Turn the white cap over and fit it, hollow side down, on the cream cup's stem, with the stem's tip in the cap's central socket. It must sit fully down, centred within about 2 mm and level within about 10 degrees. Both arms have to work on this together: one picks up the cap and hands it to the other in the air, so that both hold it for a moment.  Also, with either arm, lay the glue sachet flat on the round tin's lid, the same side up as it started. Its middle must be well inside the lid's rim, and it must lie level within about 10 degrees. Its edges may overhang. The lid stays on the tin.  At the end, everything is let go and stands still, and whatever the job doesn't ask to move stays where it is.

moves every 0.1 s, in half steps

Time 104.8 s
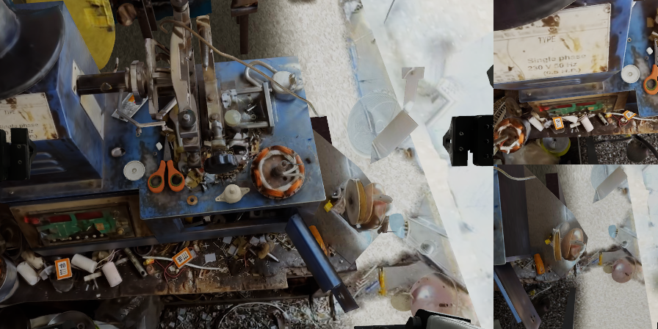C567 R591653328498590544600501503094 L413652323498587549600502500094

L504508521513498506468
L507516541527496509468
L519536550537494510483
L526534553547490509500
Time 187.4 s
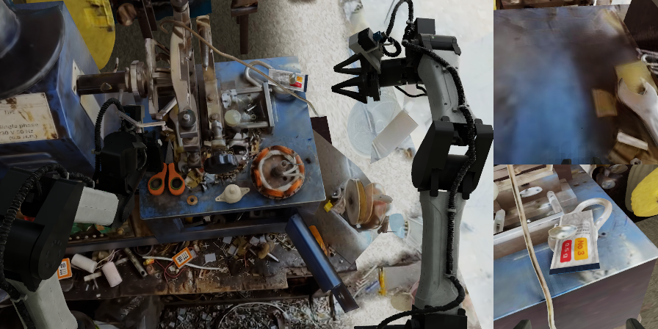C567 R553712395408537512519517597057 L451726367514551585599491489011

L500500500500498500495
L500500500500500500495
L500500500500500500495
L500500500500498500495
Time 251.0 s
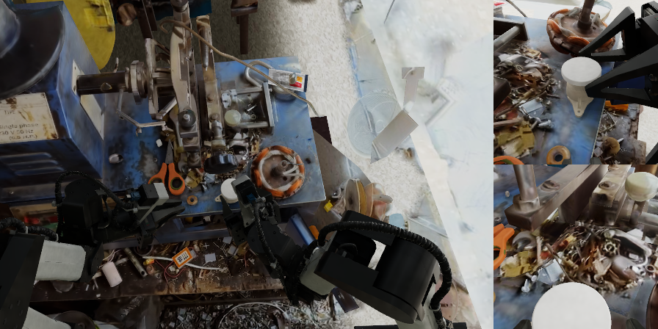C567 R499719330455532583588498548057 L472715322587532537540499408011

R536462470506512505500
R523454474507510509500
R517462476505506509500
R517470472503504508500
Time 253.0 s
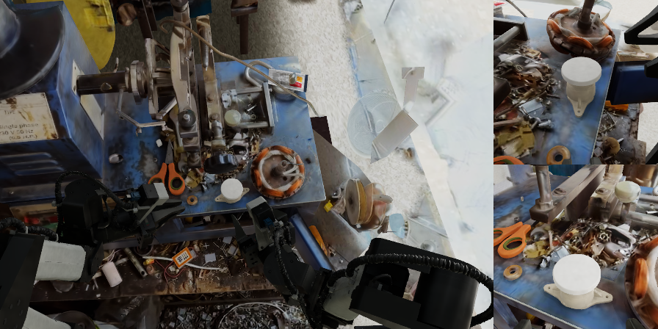C567 R504712320454528584588501548057 L472715322587532537540499408011

hold
hold
hold
hold
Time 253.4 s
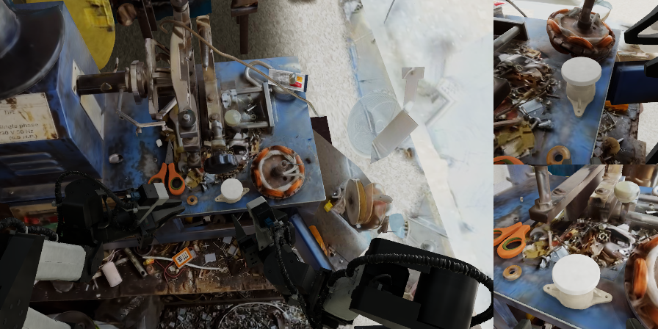C567 R504712320454528584588501548057 L472715322587532537540499408011

hold
hold
hold
hold
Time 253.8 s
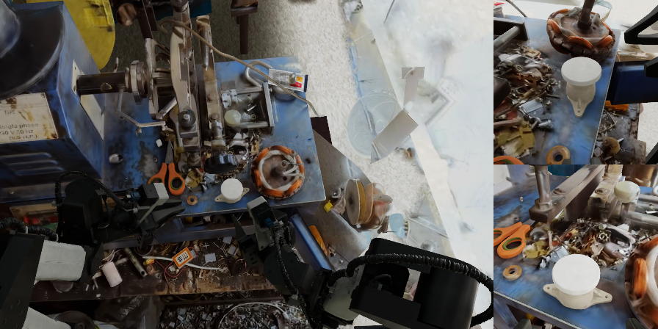C567 R504712320454528584588501548057 L472715322587532537540499408011

hold
hold
hold
hold
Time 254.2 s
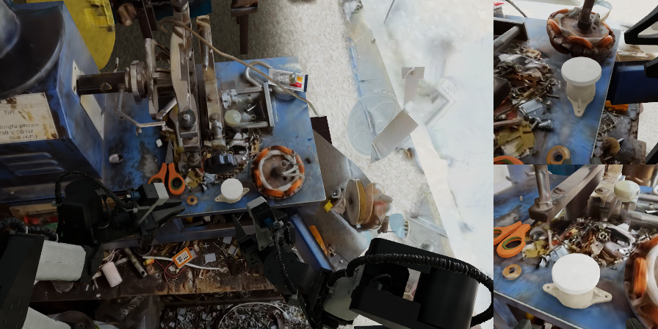C567 R504712320454528584588501548057 L472715322587532537540499408011

done
